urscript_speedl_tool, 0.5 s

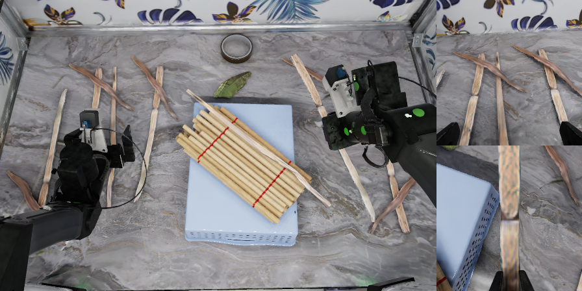R 234 668 342, -14 88 45, 95 -1 31, 15. L -263 746 374, 0 36 93, 100 3 -2, 94. Camera 838, -1 91 41, 100 1 0

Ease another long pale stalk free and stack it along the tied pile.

speedl(in_tool([0.045, -0.120, -0.015, 0.20, 0.00, -0.42]), a=5) # right
rq_move(255) # right
speedl(in_tool([0.000, 0.000, 0.000, 0.00, 0.00, 0.00]), a=5) # left
rq_move(2) # left
